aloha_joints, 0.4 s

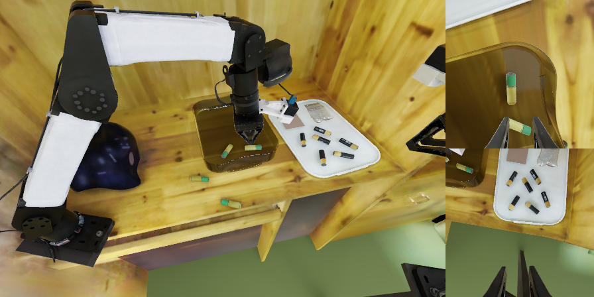R joints 40 52 55 -63 5 9, 177 -269 197, 43 25 -87, 50 -87 0, 26. L joints -52 136 123 -72 4 28, 285 10 72, 0 -10 -99, -99 -15 2, 27. Camera -77 -5 439, 64 17 -75, 17 -98 -7
[-0.915, 2.380, 2.146, -1.258, 0.064, 0.493, 0.29, 0.705, 0.916, 0.953, -1.103, 0.089, 0.155, 0.28]

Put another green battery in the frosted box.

[-1.039, 2.160, 1.949, -1.300, 0.031, 0.492, 0.38, 0.705, 0.916, 0.953, -1.103, 0.089, 0.155, 0.28]
